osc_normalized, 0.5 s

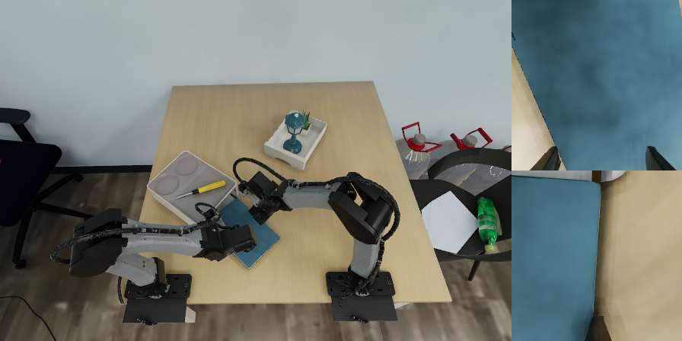R 239 2 18, 19 34 -92, 75 -65 -9, 0. L 133 83 44, 45 -10 -89, 43 -85 31, 65. Camera -195 -15 930, 56 2 -83, -1 -100 -3

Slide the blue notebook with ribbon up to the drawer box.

[0.039, -0.040, 0.002, -0.003, 0.007, 0.021, 1.00, -0.038, 0.052, 0.001, 0.001, -0.002, 0.008, -0.38]
